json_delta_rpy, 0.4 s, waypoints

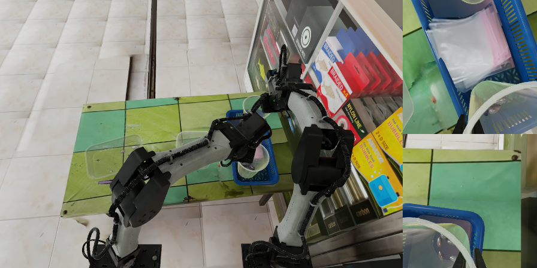R 506 -247 124, 52 13 -85, 16 -99 -5, 8. L 306 -127 119, 38 -23 -90, -33 -94 10, 6. Camera -80 17 825, 54 -2 -84, -1 -100 2

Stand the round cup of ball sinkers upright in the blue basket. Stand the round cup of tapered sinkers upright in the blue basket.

{"right": {"position": {"x": 0.8, "y": 1.8, "z": -18.1}, "rotation": {"roll": -0.1, "pitch": 1.4, "yaw": 0.5}, "grip": 0.00}, "left": {"position": {"x": -1.0, "y": -2.2, "z": -13.4}, "rotation": {"roll": 0.4, "pitch": 1.1, "yaw": -1.1}, "grip": 0.00}}
